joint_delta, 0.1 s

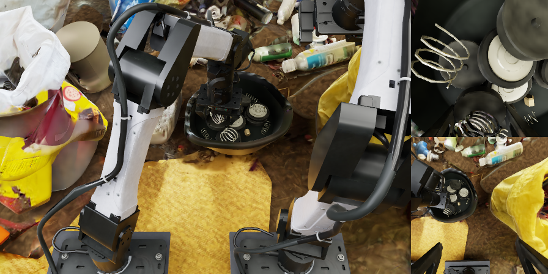R joints -13 77 98 -84 -5 -12, 272 -218 362, 47 -1 -88, 1 -100 1, 92. L joints -30 126 89 -50 -1 -21, 364 -37 47, 6 -1 -100, -15 -99 0, 61. Camera -250 -2 754, 62 0 -79, 0 -100 1

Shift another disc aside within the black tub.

L501489508506495496515
